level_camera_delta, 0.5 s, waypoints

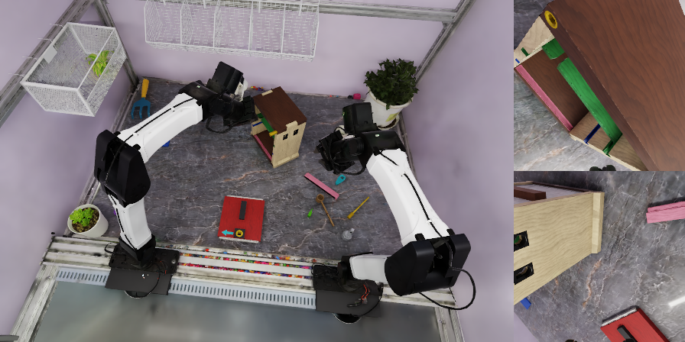R 199 675 444, -31 85 43, 46 53 -71, 25. L 7 668 576, 58 73 35, 81 -56 -16, 0. Camera 888, 2 87 50, 100 -2 0

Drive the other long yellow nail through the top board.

R569529472471484497499 L500456507513499491500
